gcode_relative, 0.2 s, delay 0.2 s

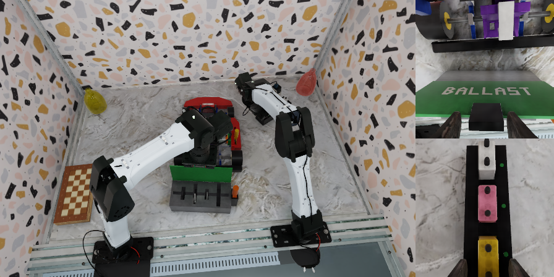R 499 -270 64, 28 -50 -82, -86 -51 1, 41. L 215 23 173, 11 2 -99, -15 -99 -4, 45. Camera -157 17 910, 54 -3 -84, -8 -100 -2

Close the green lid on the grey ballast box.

T1 G91 G1 X0.1 Y-0.2 Z0.5 A0.1 B0.0 C-0.1 S33.9
T2 G91 G1 X0.0 Y0.0 Z0.0 A0.1 B-0.2 C0.0 S37.3
